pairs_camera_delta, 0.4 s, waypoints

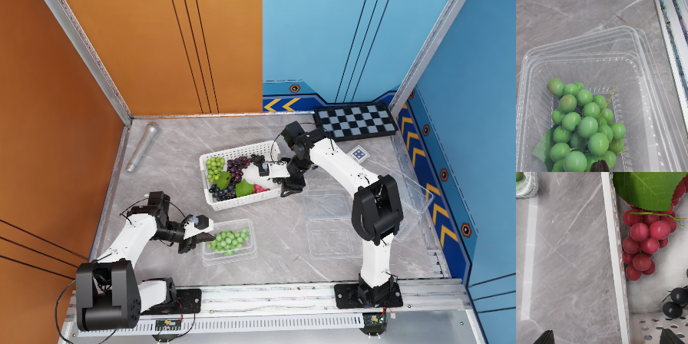R 79 48 959, -37 56 74, -12 -82 56, 65. L -145 205 889, 83 28 48, 4 83 -56, 0. Camera 976, -1 -50 -86

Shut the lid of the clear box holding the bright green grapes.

R: position x=-50 y=-53 z=+32 rotation rx=+3.3 ry=-4.4 rz=+1.2 grip=-11 | L: position x=+1 y=+29 z=+26 rotation rx=+3.6 ry=+0.2 rz=+0.5
